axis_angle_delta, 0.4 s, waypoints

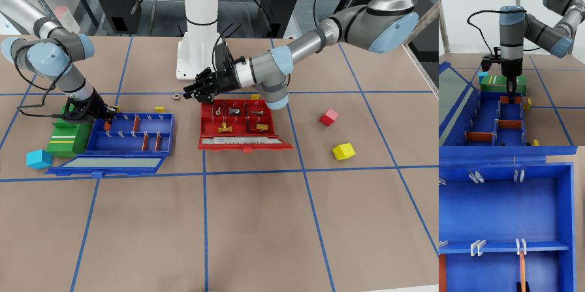R 376 -386 46, -2 0 -100, -6 -100 0, 3. L 381 -50 217, -1 -91 -42, -100 1 0, 24. Camera 803 7 704, -41 7 -91, 5 100 5

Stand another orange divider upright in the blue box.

right position: 0.0 0.0 -1.5; gripper: 0.0
left position: 0.0 0.0 0.0; gripper: 2.4
